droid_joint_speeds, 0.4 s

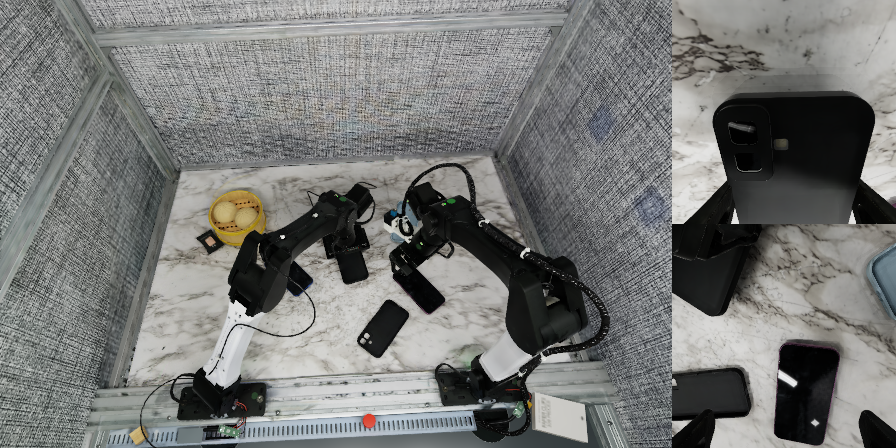R joints 19 94 71 -58 -12 -17, 295 -163 112, 8 23 -97, 62 -77 -13, 94. L joints -40 135 113 -62 3 -51, 364 -14 43, 6 -11 -99, 17 -98 12, 74. Camera -117 21 921, 55 -1 -83, -5 -100 -3

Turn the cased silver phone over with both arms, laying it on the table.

[0.05, 0.08, 0.05, -0.10, 0.21, 0.06, 0.00, -0.01, 0.05, 0.07, -0.06, -0.02, 0.00, 0.36]
